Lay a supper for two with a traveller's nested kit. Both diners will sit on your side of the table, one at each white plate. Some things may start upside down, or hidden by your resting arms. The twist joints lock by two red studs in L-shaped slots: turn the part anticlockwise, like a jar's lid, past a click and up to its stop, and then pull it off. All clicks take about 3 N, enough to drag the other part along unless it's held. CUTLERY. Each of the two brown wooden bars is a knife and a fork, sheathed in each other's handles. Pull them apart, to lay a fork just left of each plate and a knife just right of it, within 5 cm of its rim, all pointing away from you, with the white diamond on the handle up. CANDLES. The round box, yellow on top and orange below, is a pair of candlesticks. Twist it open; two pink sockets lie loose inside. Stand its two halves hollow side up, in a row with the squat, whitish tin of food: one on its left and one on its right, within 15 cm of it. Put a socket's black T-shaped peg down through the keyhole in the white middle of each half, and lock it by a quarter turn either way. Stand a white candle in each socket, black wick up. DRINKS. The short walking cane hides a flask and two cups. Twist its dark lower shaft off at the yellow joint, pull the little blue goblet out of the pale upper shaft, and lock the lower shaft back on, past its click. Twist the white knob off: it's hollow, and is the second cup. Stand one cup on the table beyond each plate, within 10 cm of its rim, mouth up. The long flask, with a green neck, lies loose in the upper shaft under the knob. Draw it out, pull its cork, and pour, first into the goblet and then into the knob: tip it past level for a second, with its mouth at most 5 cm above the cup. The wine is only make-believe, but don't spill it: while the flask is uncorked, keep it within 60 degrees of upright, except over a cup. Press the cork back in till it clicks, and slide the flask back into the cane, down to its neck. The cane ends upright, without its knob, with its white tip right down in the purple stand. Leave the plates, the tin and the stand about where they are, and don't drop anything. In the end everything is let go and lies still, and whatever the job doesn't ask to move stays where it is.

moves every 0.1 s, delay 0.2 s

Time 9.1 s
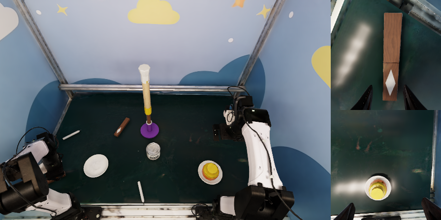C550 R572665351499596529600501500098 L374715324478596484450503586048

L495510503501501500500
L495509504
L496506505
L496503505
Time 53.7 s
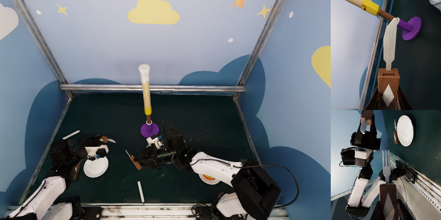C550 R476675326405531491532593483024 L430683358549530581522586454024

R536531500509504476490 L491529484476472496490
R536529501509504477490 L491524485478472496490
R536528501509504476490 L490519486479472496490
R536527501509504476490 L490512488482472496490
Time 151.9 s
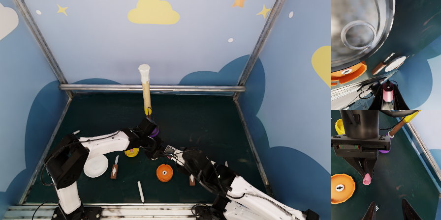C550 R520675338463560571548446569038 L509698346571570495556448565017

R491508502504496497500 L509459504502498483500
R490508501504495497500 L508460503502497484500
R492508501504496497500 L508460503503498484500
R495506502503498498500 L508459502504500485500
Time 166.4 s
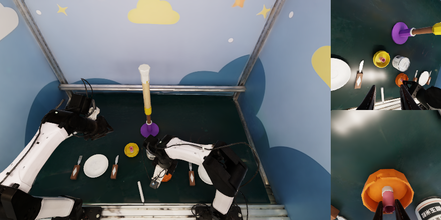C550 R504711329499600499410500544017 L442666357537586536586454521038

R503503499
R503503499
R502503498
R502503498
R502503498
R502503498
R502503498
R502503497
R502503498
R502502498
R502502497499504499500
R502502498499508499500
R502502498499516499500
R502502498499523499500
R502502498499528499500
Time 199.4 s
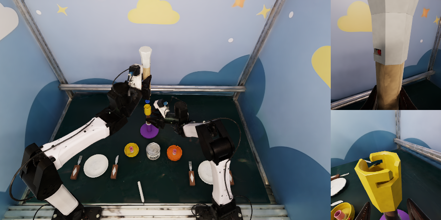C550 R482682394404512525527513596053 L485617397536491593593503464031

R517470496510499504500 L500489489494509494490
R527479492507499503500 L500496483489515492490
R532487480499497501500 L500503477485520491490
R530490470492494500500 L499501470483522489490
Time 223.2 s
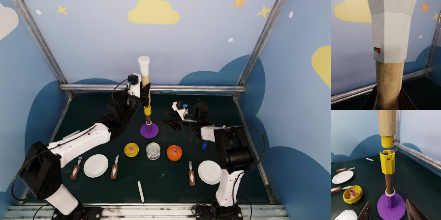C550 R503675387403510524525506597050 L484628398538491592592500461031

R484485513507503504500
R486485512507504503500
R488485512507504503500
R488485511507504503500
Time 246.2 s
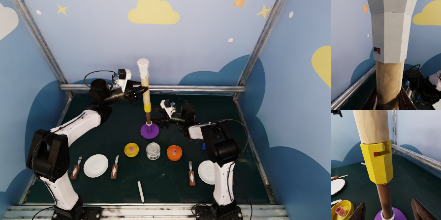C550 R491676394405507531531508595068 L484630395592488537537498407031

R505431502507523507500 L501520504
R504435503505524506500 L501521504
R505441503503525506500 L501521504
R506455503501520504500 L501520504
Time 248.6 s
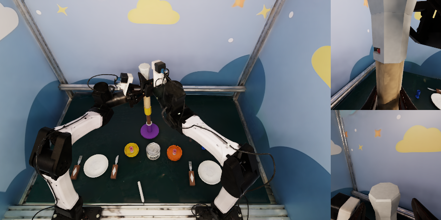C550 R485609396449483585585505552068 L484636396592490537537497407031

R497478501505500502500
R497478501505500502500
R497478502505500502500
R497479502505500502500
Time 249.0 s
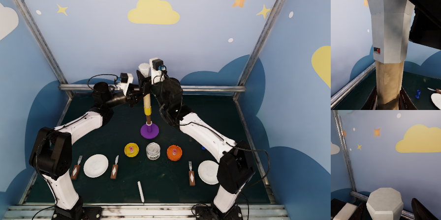C550 R484608398450483585586505552068 L484636396592490537537497407031

R498480501505500502500
R499481498505500502500
R500481497505500502500
R501480496505500502500
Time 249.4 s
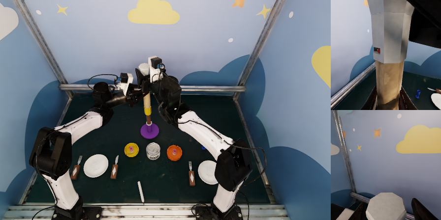C550 R483608400450482585586505552068 L484636396592490537537497407031

R501480497505500502500
R501480496505500502500
R501482497504500502500
R501489498503500501500
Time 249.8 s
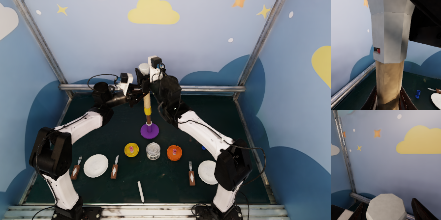C550 R483606399450481584586505552068 L484636396592490537537497407031

R500494498
R500498499
R500498499
R500498499
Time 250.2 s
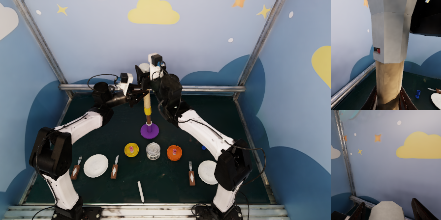C550 R483604399450479584586504551068 L484636396592490537537497407031

R500498499
R499498499
R500498499
hold
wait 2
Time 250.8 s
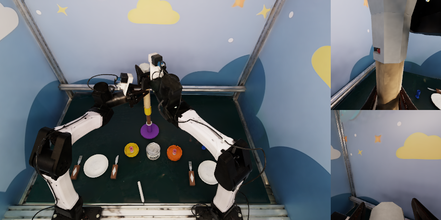C550 R483603399450478584586504552068 L484636396592490537537497407031

R499502499
R499503498501501500500
R499506497
R499509497
R500512498
R501510499
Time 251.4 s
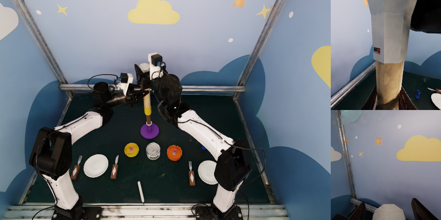C550 R482602398451476584586504552068 L484636396592490537537497407031

R501507499
R501506499
R501506499
R501507499
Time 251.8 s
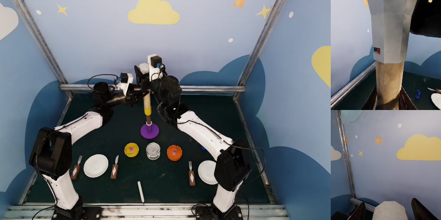C550 R482603398451476584586504551068 L485636396592490537537497407031

R501506499
R501503499
R502498498
R502497498
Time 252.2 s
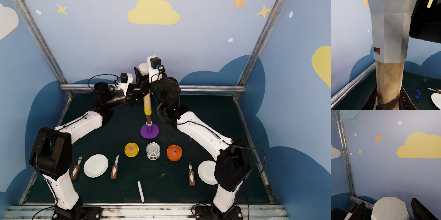C550 R482606399451478584586504551068 L485636396592490537537497407031

R502497498
R502497498
R502496498
R502496498
R501496498
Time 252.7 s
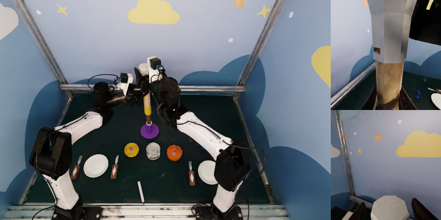C550 R482606398451478584586503551068 L485636396592490537537497407031

R501498499
hold
hold
hold
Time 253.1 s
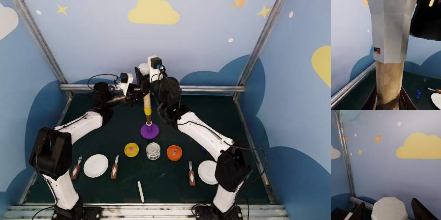C550 R483605398451477584586504551068 L485636396592490537537497407031

R500501501500500499491
R500501501500500499491
R500501501500500499482
R500501501500500499482
R500501501500500500482
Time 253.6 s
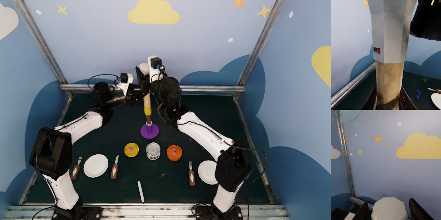C550 R483605398451477584586503551054 L485636396592490537537497407031

R499501501500500500482
R500501501500500500491
R500501501500500500491
R500501501500500500491
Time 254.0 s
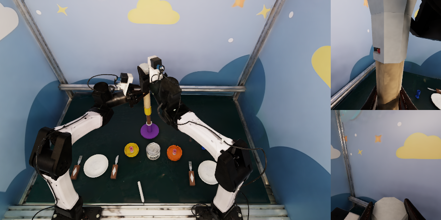C550 R483605398451477584586503551045 L485636396592490537537497407031

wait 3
R499501500500496500490 L500505500498500501490
R499501500500492500490 L500509501496500501490
R496501497500484500490 L500509501496500501490
R494501495500478500490 L500509501496500501490
R492501492501473499490 L501509501496500501490
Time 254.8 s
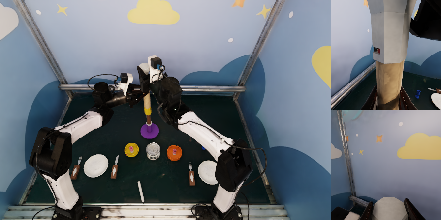C550 R482605398447477582584502555045 L484636396592490537537497407031

R491500489501470499490 L501509501496500501490
R490500487501469499490 L501509500496500501490
R489500486501468499490 L500509501496500501490
R489499489501470500490 L500509501496500501490
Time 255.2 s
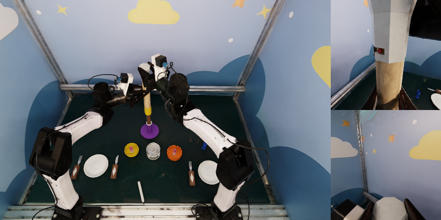C550 R482604397432477569571502571045 L485636396592490537537497407031

R490499492501471500490 L499508503496500501490
R491499493500474501490 L499508503496500501490
R493498494500476501490 L499508502496500501490
R494498494500478501490 L499508502496500501490
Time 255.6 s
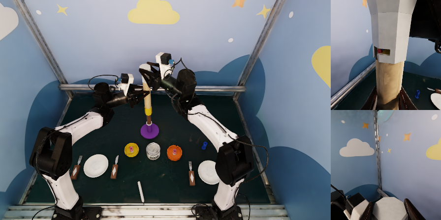C550 R482604396416476548550502587045 L485636395593490536536498407031

R494497494500479501490 L499507502496500501490
R495496494500480501490 L500507501497500501490
R496496494501480501490 L500506501497500501490
R497496495501481501490 L500506501497500501490
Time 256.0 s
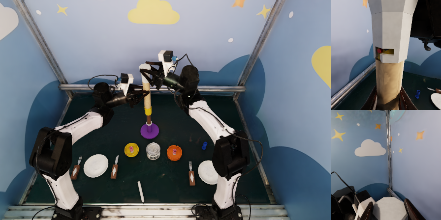C550 R482604396409476533534502594045 L485636395593490536536498407031

R497496495500481501490 L500506501497500501490
R497497498498484501490 L500506501497500501490
R497499501497486501490 L500506501497500501490
R498502503495490500490 L500506501497500501490
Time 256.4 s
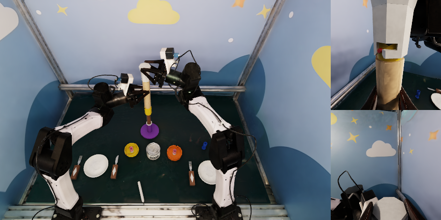C550 R482603396405474519519501598045 L485636396593490537537498407031

R498502503495493500490 L501506500497501501490
R499502503496496500490 L502506498498502501490
R499501503496498499490 L502506497498502501490
R499500503496500499490 L502506497498502501490
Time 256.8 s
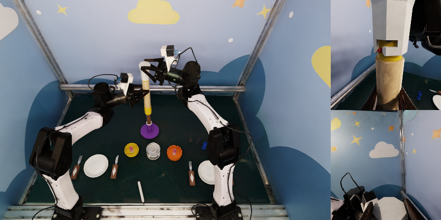C550 R482603398405473517516505599045 L485636397592490539539496408031

R499499503497502499490 L501506498498502502490
R499497500497503498490 L501506497498502502490
R499494499498503498490 L501506497499502502490
R500492499498502498490 L501506497499502502490
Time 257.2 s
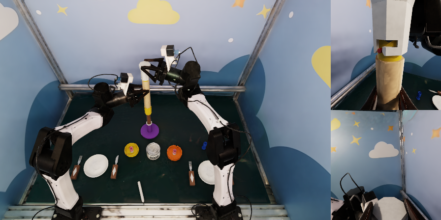C550 R482603398405473517516505598045 L485636397592490539539496408031

R500489499 L501506498499502502490
R501485500 L501506498
R501482501499502500490 L501506498
R501484501 L501506498
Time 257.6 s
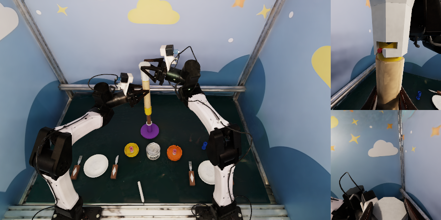C550 R481603398405476518517507598045 L485636396592490539538496408031

R501486501 L501506498
R500489502 L501506499
R500488502499502501490 L501506499
R500487501 L501506499
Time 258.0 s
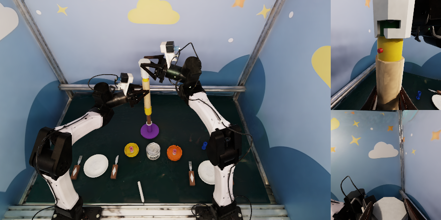C550 R482599397405475518517506598045 L485636396592490538538496408031

R500491502 L501506498
R500494503 L501506498
R500495503 L501506498
R500495503 L501506499
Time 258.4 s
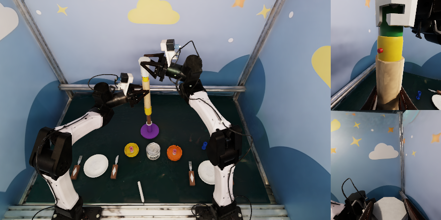C550 R482597397405474518517504598045 L485636396592490538538496408031

R499496503 L501506499
R499498503 L501506499
R499501502 L501506498
R498502501 L501506498
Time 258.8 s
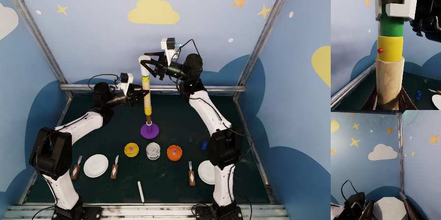C550 R482595397405474519519505598045 L485636396592490538538496408031

R499502501 L501506499
R499502501 L501506499
L501506499
L501506498
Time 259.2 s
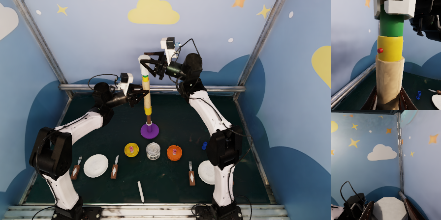C550 R482595398406474520519506598045 L485636396592490538538496408031

L501506498
L501506499
L501506499
L501506498
R500497501 L501505498
R500492501 L501504498
R499484502 L501502498500501501490
R499484504 L501501498
R498488506496500498490 L500500498
R497496507494500497490 L500500498501501500490
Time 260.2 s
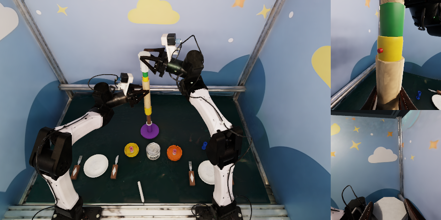C550 R482589397406472519519503598045 L485636396592490538538496408031

R496505508493500497490 L500500498
R496508509494500497490 L500499498
R496508509495500498490 L500499498
R497505508496500498490 L500498498
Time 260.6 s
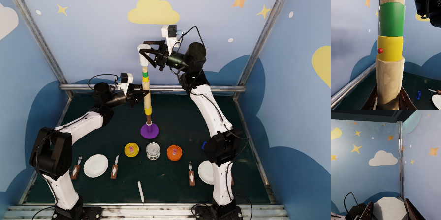C550 R483583396406472519519503598045 L485636396592490538538496408031

R497502506 L500498498
R498499504498500499490 L500498497
R498500504 L500497497
R498504505 L500497498
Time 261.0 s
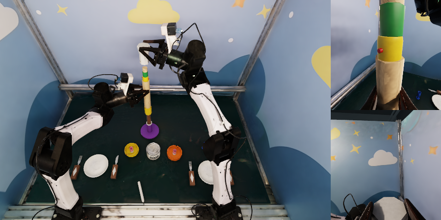C550 R482581397406473520519504598045 L485636396592490538538496408031

R497508507497500499490 L500497497
R497511508497500498490 L500497498
R497511507497500499490 L500497498
R497510506 L500497497
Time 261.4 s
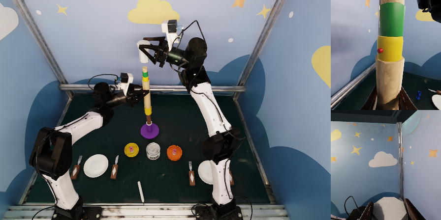C550 R482580397406473520519504598045 L485636396592490538538496408031

R497509506 L500497498
R497509506 L500497498
R497508505 L500497497
R498507504 L500497498
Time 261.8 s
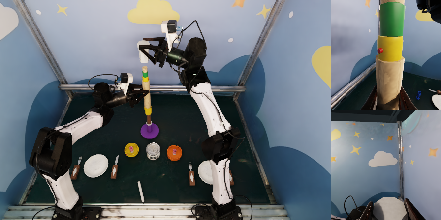C550 R482580397406473520519504598045 L485636396592490538538496408031

R499505503 L500497498
R500502501 L500497497
L500498498
L500497498
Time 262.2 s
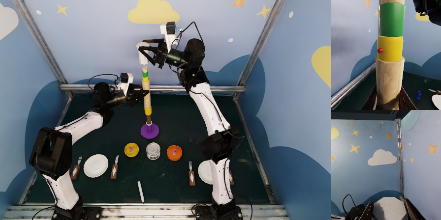C550 R482583398405474520519506598045 L485636396592490538538496408031

L500497498
R500498499 L500498498
R501498499 L500498498
R500498499 L500498498
R500498499 L500497498
R501498499 L500498498
R500498499 L500497498
R500498499 L500498498501501500526
R500498499 L500497498501501500526
R500498499 L500497498502501500523
R500498499 L500476497510500497500
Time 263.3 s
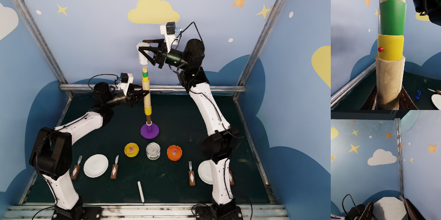C550 R482583399406474520520506598045 L485642397592496538538489408055

R501498499 L499461495516500495500
R501498499 L499460495516500495500
R500497496498500502490 L497461494516500495500
R500495494494500504490 L495464493515500496500
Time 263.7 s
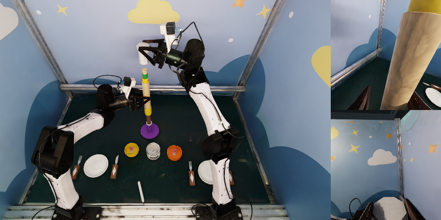C550 R481583399406474520519506598045 L485646397593499538537485408056

R501492489489502510490 L490468491513500496500
R504482480486503516490 L486471489512501497500
R509470471488504521490 L480476486511500497500
R513460466492505524490 L475482484509500497500
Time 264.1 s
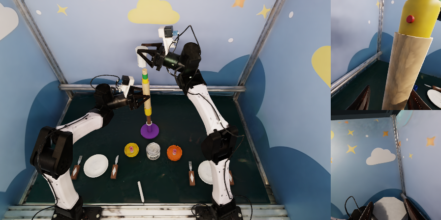C550 R479589401407474526521521595045 L483641396593495538537491408056

R514463470492506525490 L473483482508498496500
R515469475491506526490 L474480482508496495500
R514479478489505526490 L476476477507493493500
R512487479488504526490 L478472473505491492500
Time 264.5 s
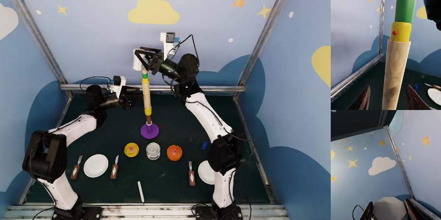C550 R479585394415461535521537591045 L474640393591492540540493408056

R510493479487502526490 L479470470504489490500
R509495478487502526490 L479469471503488489500
R509499478487501525490 L479471472502487489500
R509502477487500525490 L479473473501487489500
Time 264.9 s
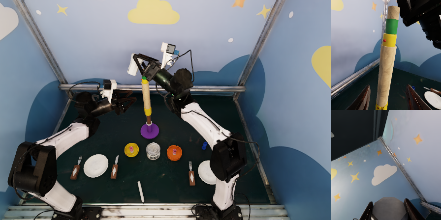C550 R477591391425453547514557581045 L469634384588487546545490411056

R508505478487500525490 L479474473501487489500
R508507479487500525490 L480475473501487489500
R510497482493500519490 L486483482501490492500
R512496484495500518490 L487487486500491492500
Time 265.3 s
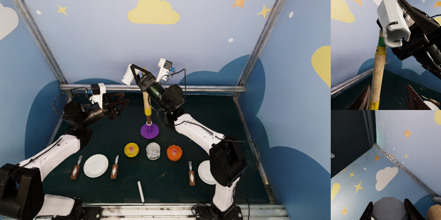C550 R473602387435450557503573568045 L463626374580479556554486417056

R513493485497501518490 L489492489498492493500
R510499485496500517490 L490495487497493493500
R507499485497499513490 L493492488499494494500
R505500488498499511490 L494492490500495495500
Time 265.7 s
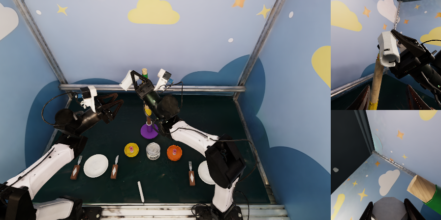C550 R473606385443447563494579561045 L459623369575475562559482421056

R506501491499499509490 L495496493499496496500
R504502492499499507490 L496499494499496497500
R501505493499499505490 L497498494499497497500
R499507494499498504490 L497497494500497497500
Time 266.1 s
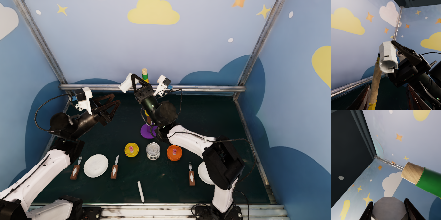C550 R474607383449444565487580558045 L457620366572473564561480423056

R498509494498498504490 L497497494500497497500
R497511495498498503490 L497498494500497497500
R497511496 L498499495500498497500
R498508497 L499501497500498497500
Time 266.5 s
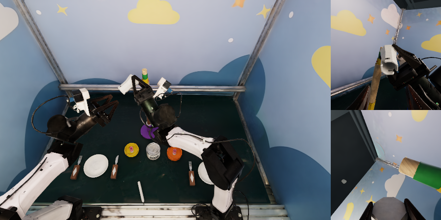C550 R474608381451444567483581556045 L456618364570472565562479424056

R499505498
R499504498
R499504498
R498504498
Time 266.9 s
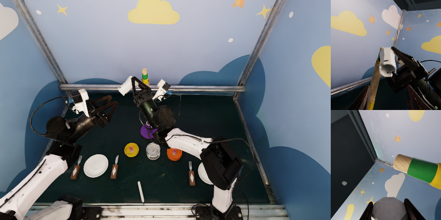C550 R474609381452444568482582555045 L456618363569472566562478425056

R498503498
R498502498 L499496499
L499494498503500499500
L500495498
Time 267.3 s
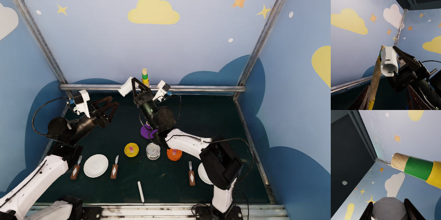C550 R473610381451444567482581555045 L456620364569472567563476426056

L500497499
hold
hold
hold
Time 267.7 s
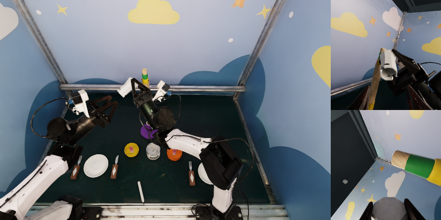C550 R473610380450444566482581555045 L456618363568470567563478425056

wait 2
L507499507
L511497511
L515494515500499500500
L510489512
L507485510503497500500
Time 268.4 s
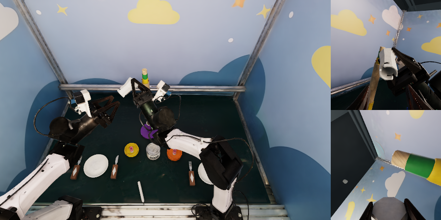C550 R473610380450444566482581555045 L459620365570472566561476425056

L505485509503497500500
L506487509503498501500
L507490509
L507491509
